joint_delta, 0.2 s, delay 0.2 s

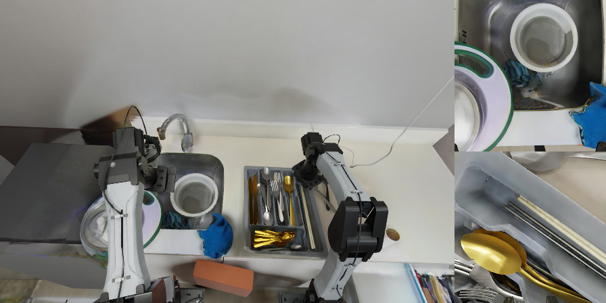R joints 2 109 95 -67 5 58, 395 -231 122, 15 -8 -99, -83 -55 -8, 23. L joints 13 78 98 -85 6 12, 274 277 293, 43 -1 -90, 0 -100 1, 92. Camera -69 72 877, 63 0 -78, 3 -100 3

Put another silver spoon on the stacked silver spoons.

R447553581455479667499
